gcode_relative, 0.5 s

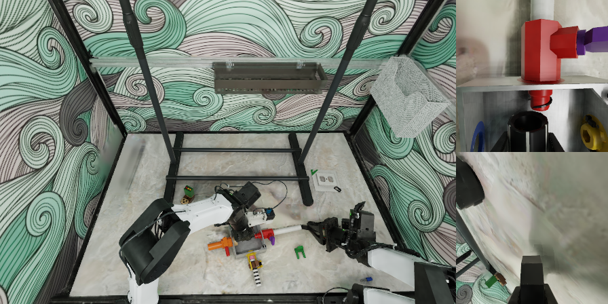R 252 -241 31, 55 51 -67, -71 -13 -69, 14. L 229 -4 38, -6 -33 -94, -97 -21 14, 29. Camera -52 74 844, 63 -1 -78, -1 -100 1

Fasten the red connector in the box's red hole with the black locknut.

T1 G91 G1 X0.4 Y-0.1 Z-0.1 A0.0 B-1.1 C-0.2 S0.0
T2 G91 G1 X0.6 Y-0.7 Z-0.5 A-1.0 B2.6 C0.2 S0.0
